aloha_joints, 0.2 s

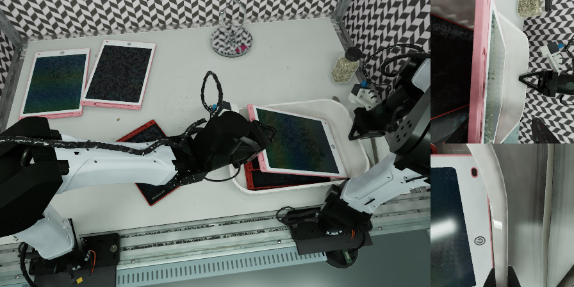R joints -39 90 57 -63 -11 -39, 198 -421 62, 2 22 -97, -1 -98 -22, 7. L joints -71 101 57 16 -8 -84, 185 -163 137, 40 -78 -49, 8 -50 86, 49. Camera -109 -5 704, 46 -6 -89, -13 -99 0
[-1.238, 1.767, 0.998, 0.284, -0.131, -1.464, 0.54, -0.676, 1.566, 0.990, -1.105, -0.185, -0.674, 0.08]

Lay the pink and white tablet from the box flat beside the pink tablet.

[-1.196, 1.860, 0.936, 0.527, -0.013, -1.422, 0.31, -0.679, 1.581, 0.960, -1.127, -0.161, -0.674, 0.00]
